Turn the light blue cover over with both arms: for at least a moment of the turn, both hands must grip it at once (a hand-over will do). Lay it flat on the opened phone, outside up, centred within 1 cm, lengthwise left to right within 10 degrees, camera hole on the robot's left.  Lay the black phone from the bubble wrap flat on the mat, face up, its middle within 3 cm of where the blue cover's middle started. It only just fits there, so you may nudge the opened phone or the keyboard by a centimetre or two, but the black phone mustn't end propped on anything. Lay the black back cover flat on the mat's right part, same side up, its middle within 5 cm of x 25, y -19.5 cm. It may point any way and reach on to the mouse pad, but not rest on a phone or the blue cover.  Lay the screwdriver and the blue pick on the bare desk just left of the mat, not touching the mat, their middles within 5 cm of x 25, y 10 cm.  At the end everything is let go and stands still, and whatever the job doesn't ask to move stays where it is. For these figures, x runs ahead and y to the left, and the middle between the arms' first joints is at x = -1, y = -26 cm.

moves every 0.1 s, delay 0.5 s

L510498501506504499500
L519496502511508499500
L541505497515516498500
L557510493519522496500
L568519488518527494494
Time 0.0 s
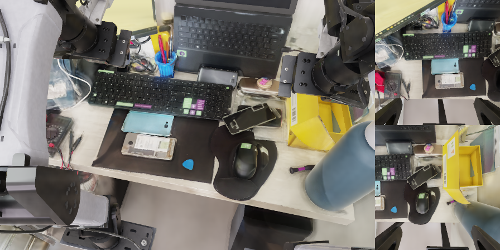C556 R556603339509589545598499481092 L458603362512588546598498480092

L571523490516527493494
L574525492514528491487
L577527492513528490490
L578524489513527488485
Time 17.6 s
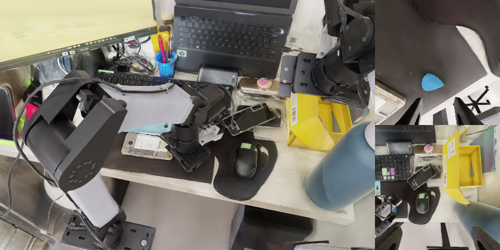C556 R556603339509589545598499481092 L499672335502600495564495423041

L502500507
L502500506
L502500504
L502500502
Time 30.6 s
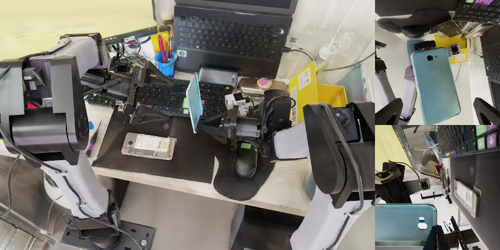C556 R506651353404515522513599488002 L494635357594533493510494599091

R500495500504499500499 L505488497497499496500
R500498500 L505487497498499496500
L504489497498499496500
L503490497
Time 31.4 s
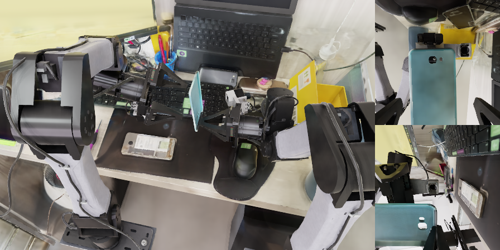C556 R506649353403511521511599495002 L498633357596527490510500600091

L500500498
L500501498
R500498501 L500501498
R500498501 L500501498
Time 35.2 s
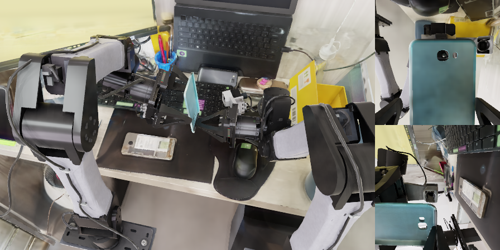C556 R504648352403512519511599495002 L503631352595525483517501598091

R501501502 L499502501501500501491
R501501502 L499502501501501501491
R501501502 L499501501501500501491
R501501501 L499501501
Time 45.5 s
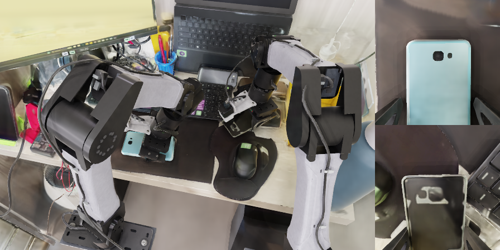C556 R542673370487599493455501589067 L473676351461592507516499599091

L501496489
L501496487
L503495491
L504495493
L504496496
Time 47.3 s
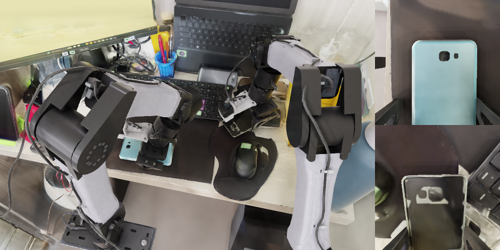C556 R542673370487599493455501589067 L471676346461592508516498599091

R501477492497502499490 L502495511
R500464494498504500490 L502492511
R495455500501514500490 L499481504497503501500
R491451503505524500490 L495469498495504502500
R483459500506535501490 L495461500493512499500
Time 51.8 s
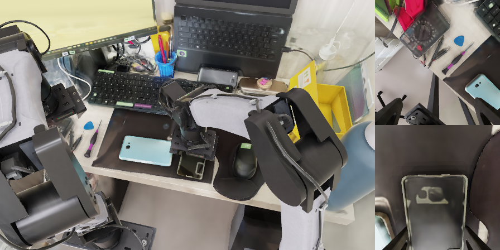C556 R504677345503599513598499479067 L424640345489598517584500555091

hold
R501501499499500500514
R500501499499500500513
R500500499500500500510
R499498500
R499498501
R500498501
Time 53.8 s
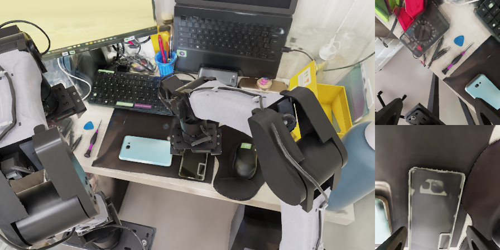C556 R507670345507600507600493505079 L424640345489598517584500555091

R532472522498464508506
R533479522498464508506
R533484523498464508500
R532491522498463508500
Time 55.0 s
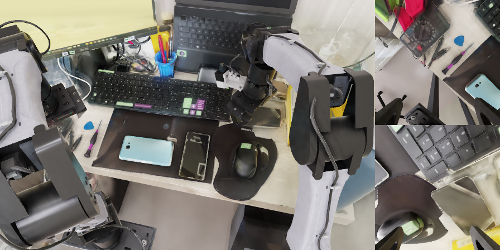C556 R542662369494600500560503580091 L424640345489598517584500555091

R499495507505480508500
R496491507504488507500
R495489507504493506500
R495489507504495506500
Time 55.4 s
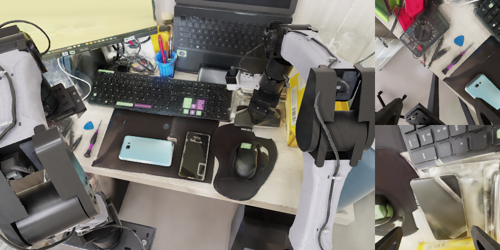C556 R550665373489599500529503596091 L424640345489598517584500555091

R495489506503496506500
R495489506503497506500
R495489507503498506500
R496491505502498505500
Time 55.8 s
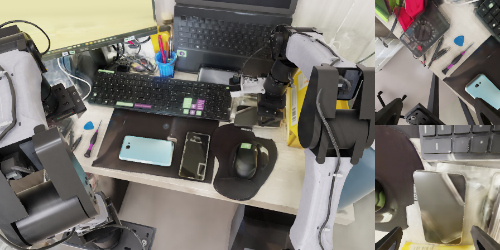C556 R551667373487599499514503599091 L424640345489598517584500555091

R497495501501499503500
R498498497
R499500496
R500500496
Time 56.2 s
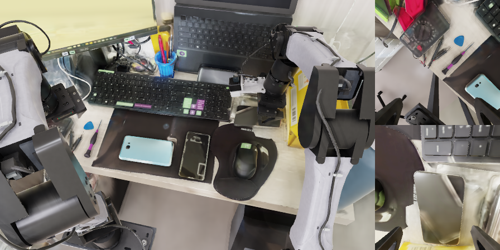C556 R550665374485599501512501599091 L424640345489598517584500555091

R500500496
R500500497
R500500498
R500500498
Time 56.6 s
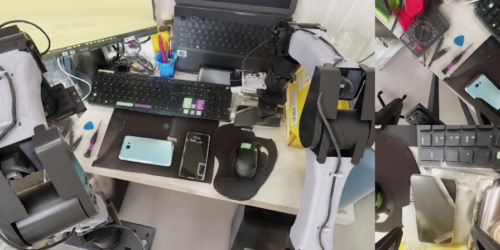C556 R549664376482598502511500599091 L424640345489598517584500555091

R500500498
hold
hold
hold
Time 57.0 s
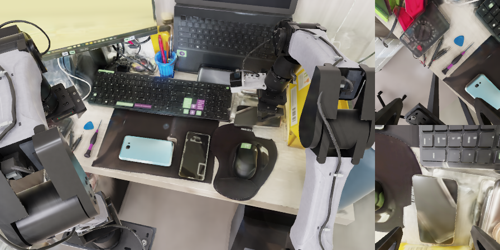C556 R549664375482598501511501599091 L424640345489598517584500555091

hold
R501509502501499500500
R501518506502498500500
R501522507503499499500
R501524511504499499500
R501524511504499499500
R501522511504499500500
R501521509503499500500
R501520507502499500500
R502516507
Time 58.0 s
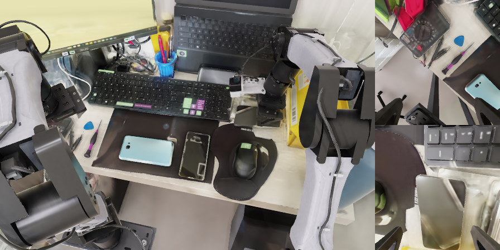C556 R549668373482598499511503599091 L424640345489598517584500555091

R502512508
R502510509
R502509509
R501509508
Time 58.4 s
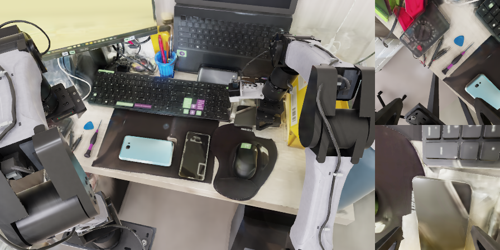C556 R549672373482598499511503599091 L424640345489598517584500555091

R501509508
R501508507
R501505505
R501501503
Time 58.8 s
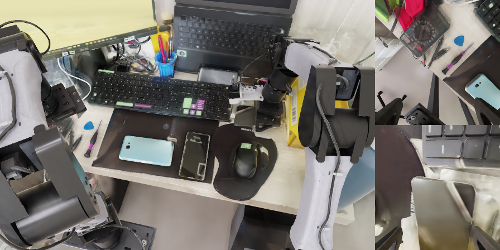C556 R549673373482598499511503599091 L424640345489598517584500555091

hold
hold
R500500500500500500464
R500500500499500500464
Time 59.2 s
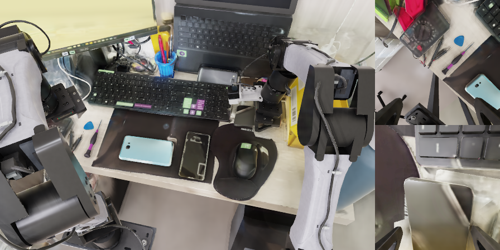C556 R549676374482598500510501600091 L424640345489598517584500555091

R500500499499500500480
R500500499499500500484
R500500499499500500484
R500500499499500500484
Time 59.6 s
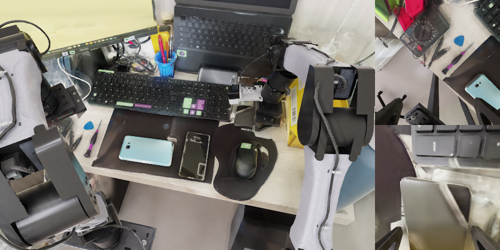C556 R549676375482598501510501600083 L424640345489598517584500555091

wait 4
R499497499
R498495499
R497484493498500500490
R495473488495500500490
R493460491497502500490
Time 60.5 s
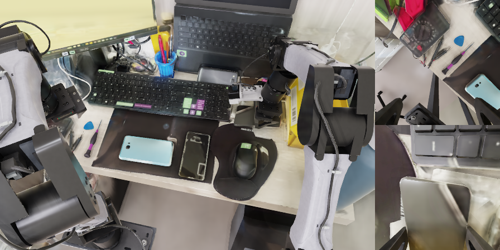C556 R550676375482598501510501600072 L424640345489598517584500555091

R491449498500503499490
R472453500502505499490
R453457499503507499490
R429469494502506499490
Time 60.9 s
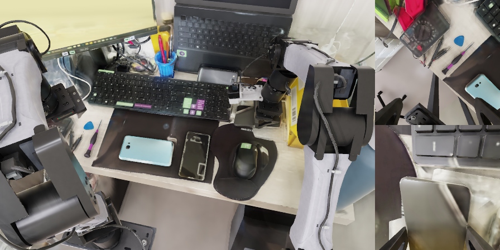C556 R550675374482598500510502600072 L424640345489598517584500555091

R415475492502506499490
R414479493503507499490
R417483493503508498490
R421490493502509497490
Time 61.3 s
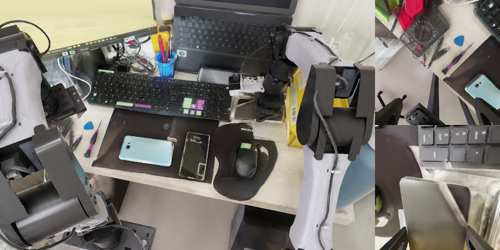C556 R545667375482598498512505599072 L424640345489598517584500555091

R423498492499509496490
R423504489498509496490
R424505488497508495490
R425494495503505499490
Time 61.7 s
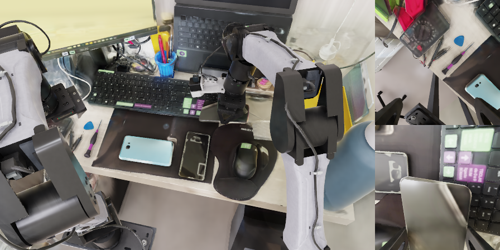C556 R517664371483598496511506599072 L424640345489598517584500555091

R425483503509502503490
R453488502508503503490
R478498501506504501490
R497503499502504499490
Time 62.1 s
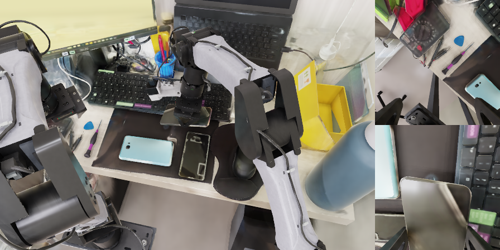C556 R490668368485599494513508599072 L424640345489598517584500555091

R501499506504505500490
R498490510506504502490
R498490509506504502490
R497489509506503502490
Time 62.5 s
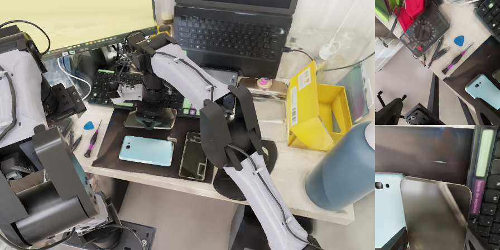C556 R471669367483598498510504599072 L424640345489598517584500555091

R497488510506503502490
R497485509506503502490
R497485507505502502490
R498486505504501502490
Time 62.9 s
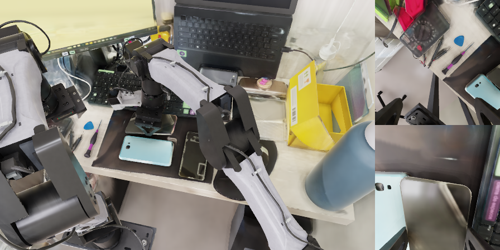C556 R472672366485599496511506599072 L424640345489598517584500555091

R498486503503500502490
R498486502503500502490
R499489501
R499494500
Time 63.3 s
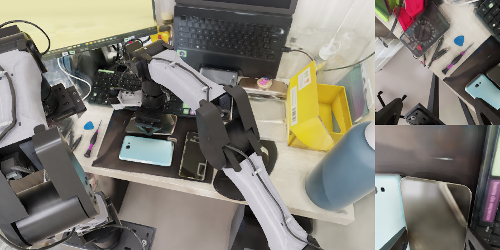C556 R472672367485599498514504599072 L424640345489598517584500555091

hold
R500505499
R500505498
R500505499
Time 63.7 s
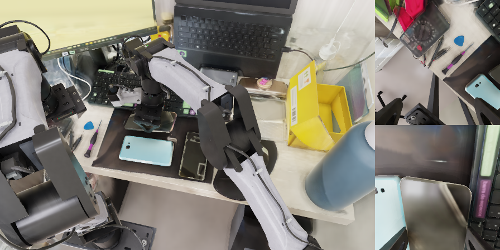C556 R471669368484599502514501599072 L424640345489598517584500555091

R500505499
R500505499
R500505499
R500504499
R500504499
R500504499
R500504499
R500504499
R498510503500500500490
R497517507501500501490
R497522507
R499527505
R500525503
R500523502
R501518502499500500490
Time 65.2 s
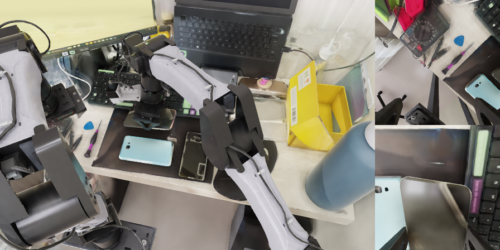C556 R471668369483598503514499599072 L424640345489598517584500555091

R501515502
R501510503
R501510502
R501507502
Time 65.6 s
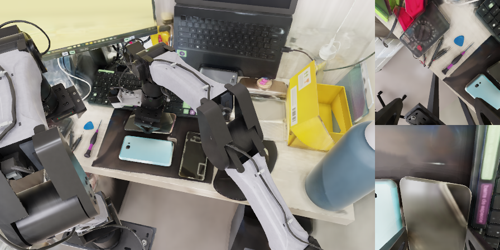C556 R471675368483599502514500599072 L424640345489598517584500555091

R501506502
R501506502
R501506501
R501505501
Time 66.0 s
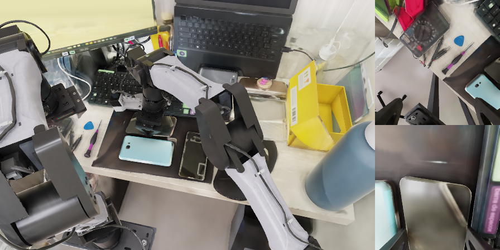C556 R471677368483599502514500599072 L424640345489598517584500555091

R501505501
R501505500
R500505499
R500505499
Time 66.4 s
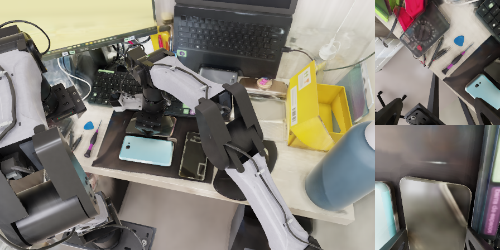C556 R471677369483598503515500599072 L424640345489598517584500555091

R500505499
R500505499
R500504499
R501504499
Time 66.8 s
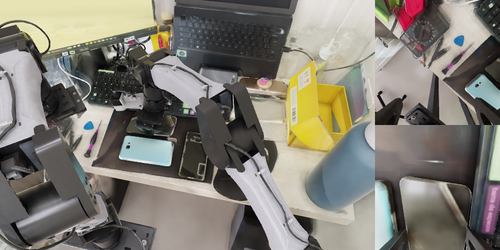C556 R471677369483598503515500599072 L424640345489598517584500555091

R501504499499499498514
R501504499
R501503500
R501504504502500499492
R502504505502500499492
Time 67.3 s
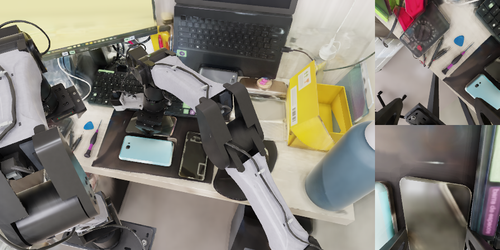C556 R471677369482598502515501599072 L424640345489598517584500555091

R502504504502500499495
R502503501
R501503501
R501503501
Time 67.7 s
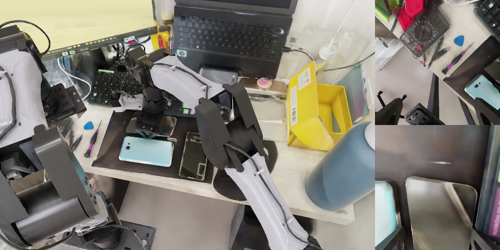C556 R471677368482598500514503599082 L424640345489598517584500555091

R501500501
R501497502
R502494501499500499500
R504491499498500498500
R502468502501500500500
R501445505504500502500
R511419496507500504505
R522401485509500506505
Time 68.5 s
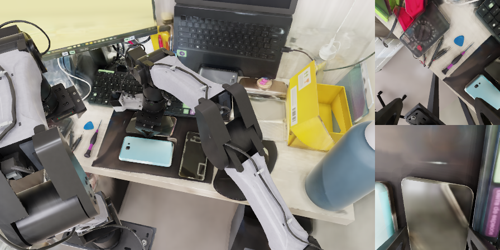C556 R471677369483598501514502599077 L424640345489598517584500555091

R540411462504500503511
R548417451502500502509
R539441457500500501508
R528467468499500500500
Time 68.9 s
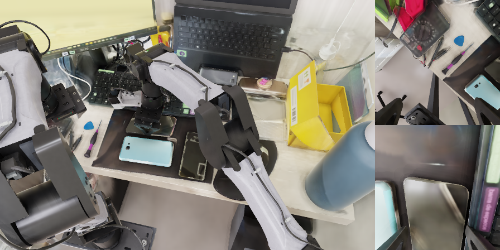C556 R470671371482598503514499599078 L424640345489598517584500555091

R515481480
R510484485
R504474493502500503500
R503473494503500503500
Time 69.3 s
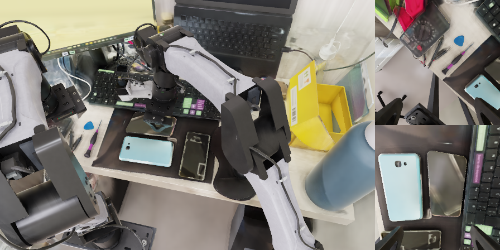C556 R483654360483598503514499599090 L424640345489598517584500555091

R503472494503500503500
R502472494503500503500
R502473494503500503500
R503475494502500503500
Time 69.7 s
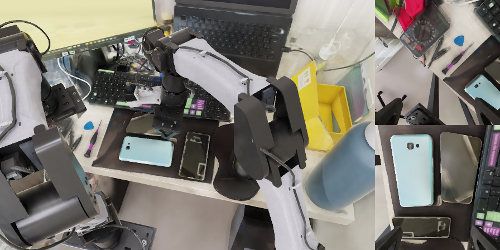C556 R486656356486599499514503599091 L424640345489598517584500555091

R502482494
R501492495
R500500497
R499502499
R498502500
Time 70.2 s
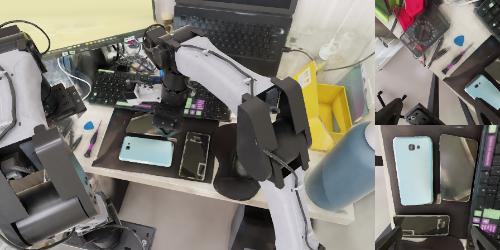C556 R486651356484599502514500599092 L424640345489598517584500555091

R498502500
R498502501
R498502501
R499502501
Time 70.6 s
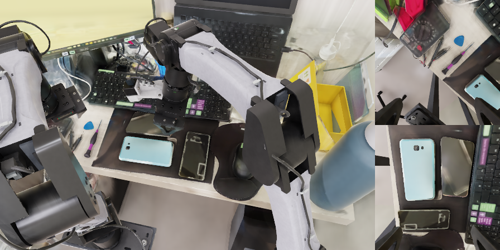C556 R487648355484599502514500599091 L424640345489598517584500555092

R499502502
R499502502
R499502502
R499502501
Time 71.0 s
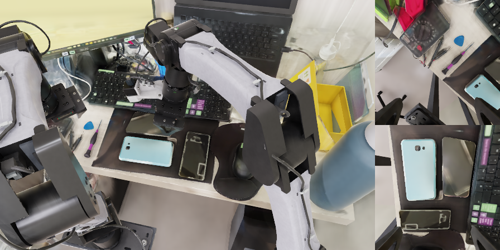C556 R487648355483599502514501599092 L424640345489598517584500555092

R499502501
R499502501
R499502501
R499502501
R499502501
R499501501
R499501501
R499502501
R499501501
R499501501
R499501501
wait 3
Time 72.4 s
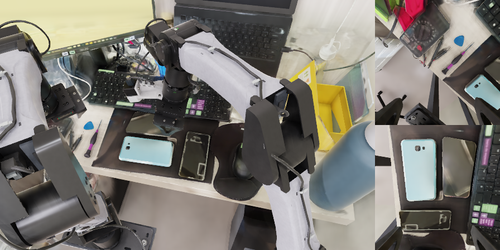C556 R487649355483599501514501599092 L424640345489598517584500555092

done
